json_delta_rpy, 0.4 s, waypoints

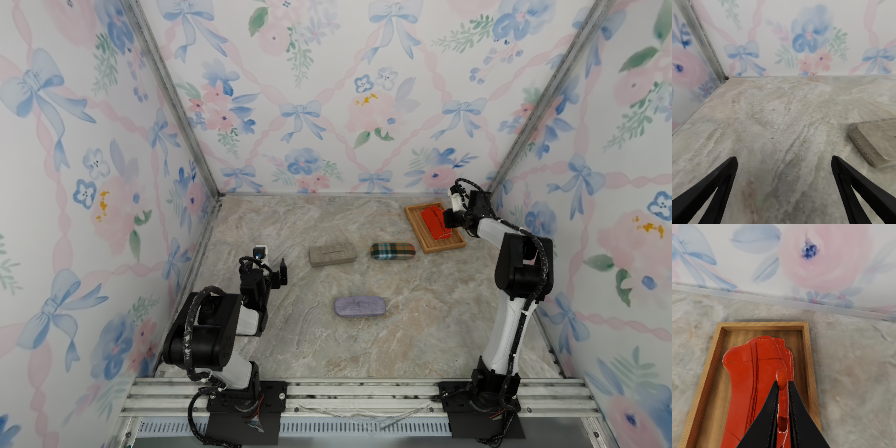R 589 -346 62, 74 16 -65, 20 -98 -1, 9. L 367 298 71, 95 3 -31, 2 -100 -2, 93. Camera -126 88 875, 63 -1 -77, 0 -100 2

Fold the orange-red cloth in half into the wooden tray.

{"right": {"position": {"x": 2.5, "y": -2.2, "z": -5.3}, "rotation": {"roll": -0.3, "pitch": 0.4, "yaw": 0.1}, "grip": 0.06}, "left": {"position": {"x": 0.0, "y": 0.0, "z": 0.1}}}
